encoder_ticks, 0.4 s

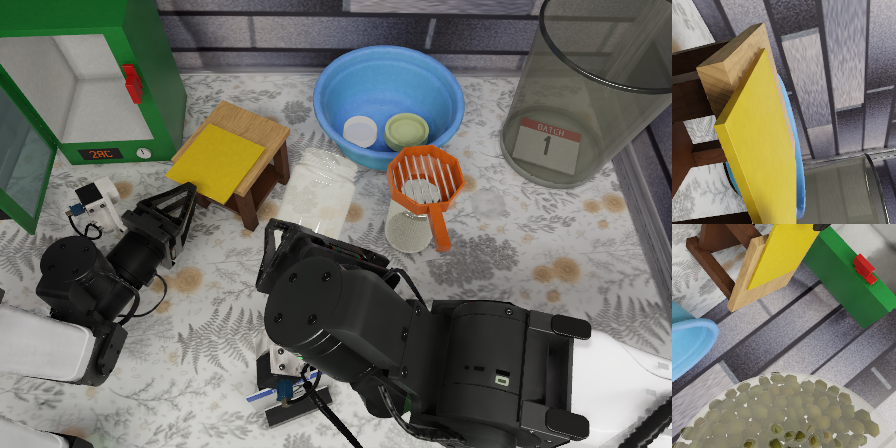R joints 73 77 72 -31 41 -109, 210 23 298, 80 39 -46, -2 78 63, 63. L joints -9 94 13 79 19 -77, 357 194 145, 88 -47 -5, -7 -22 97, 32. Camera -3 -2 709, 49 -2 -87, 0 -100 2
2884,2925,2862,1697,2518,809,63,1944,3120,2193,2952,2266,1176,32

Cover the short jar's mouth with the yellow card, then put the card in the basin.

2884,2925,2862,1697,2518,809,40,1949,3199,2207,3038,2274,1037,30
